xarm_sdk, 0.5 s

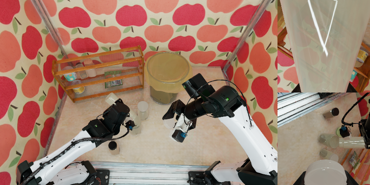R 169 -76 331, 1 57 -82, 42 74 52, 54. L 296 164 246, 88 7 -46, -36 74 -57, 54. Camera -97 33 919, 57 3 -82, 2 -100 -2
right.set_servo_cartesian([168.8, -76.1, 330.9, 147.5, -13.8, 158.9])
right.set_gripper_position(476)
left.set_servo_cartesian([296.0, 164.4, 245.8, -129.0, 42.9, -114.3])
left.set_gripper_position(478)

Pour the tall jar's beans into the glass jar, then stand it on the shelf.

right.set_servo_cartesian([168.7, -75.9, 331.0, 147.4, -13.8, 158.9])
right.set_gripper_position(329)
left.set_servo_cartesian([282.5, 157.4, 257.0, -131.2, 27.4, -114.5])
left.set_gripper_position(331)
